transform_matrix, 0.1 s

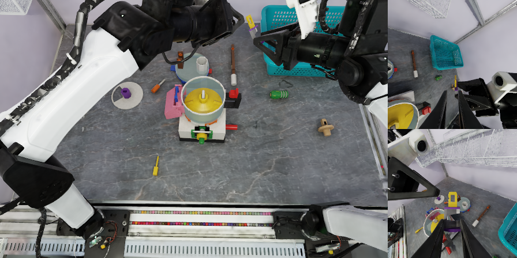R 382 -138 302, 55 77 -32, 72 -63 -29, 28. L 395 -72 338, 51 -73 -46, -26 -64 73, 20. Camera 5 -2 693, 38 3 -92, 1 -100 -3
right matrix: 0.422 0.724 0.546 0.382 0.075 -0.628 0.775 -0.138 0.904 -0.286 -0.319 0.302; gripper: 0.028
left matrix: 0.818 -0.257 0.515 0.395 0.257 -0.637 -0.726 -0.072 0.515 0.726 -0.455 0.338; gripper: 0.020

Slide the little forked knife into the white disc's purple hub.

right matrix: 0.431 0.724 0.540 0.386 0.072 -0.624 0.778 -0.136 0.900 -0.296 -0.321 0.298; gripper: 0.000
left matrix: 0.819 -0.255 0.515 0.395 0.257 -0.639 -0.725 -0.072 0.513 0.726 -0.457 0.338; gripper: 0.019
